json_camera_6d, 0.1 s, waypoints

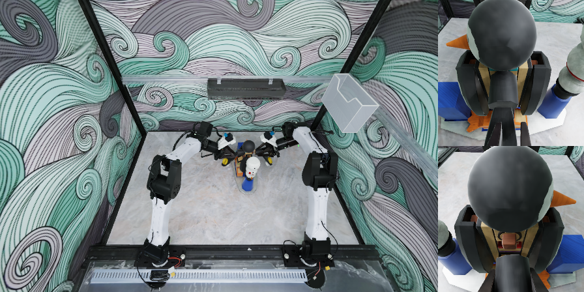R 206 30 916, -89 35 31, -7 -75 66, 29. L 67 42 904, 88 30 37, 4 73 -69, 16. Camera 869, 0 -66 -75
{"right": {"position": [0.206, 0.030, 0.916], "rotation": [-0.460, -0.565, -0.685, -0.067, -0.747, 0.661], "gripper": 0.029}, "left": {"position": [0.067, 0.042, 0.904], "rotation": [0.476, -0.618, -0.625, 0.040, 0.726, -0.687], "gripper": 0.016}}

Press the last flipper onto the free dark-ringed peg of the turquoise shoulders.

{"right": {"position": [0.204, 0.026, 0.910], "rotation": [-0.457, -0.563, -0.688, -0.057, -0.754, 0.655], "gripper": 0.000}, "left": {"position": [0.067, 0.032, 0.903], "rotation": [0.483, -0.597, -0.641, 0.053, 0.751, -0.658], "gripper": 0.015}}
